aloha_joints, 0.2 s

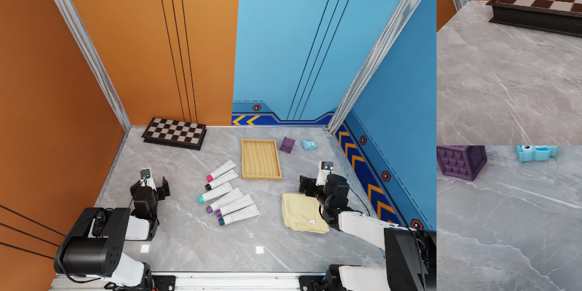R joints -2 79 23 27 5 4, 366 -334 75, 85 -12 -51, -16 -99 -3, 94. L joints -1 90 14 59 -14 -1, 361 345 72, 92 23 -32, 22 -97 -8, 96. Camera -54 57 797, 64 1 -77, 0 -100 -1
[-0.010, 1.567, 0.246, 1.034, -0.238, -0.022, 1.00, -0.043, 1.387, 0.406, 0.469, 0.086, 0.075, 0.98]

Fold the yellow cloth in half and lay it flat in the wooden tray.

[-0.010, 1.567, 0.246, 1.034, -0.238, -0.022, 1.00, -0.162, 1.262, 0.529, 0.026, -0.146, 0.061, 0.90]
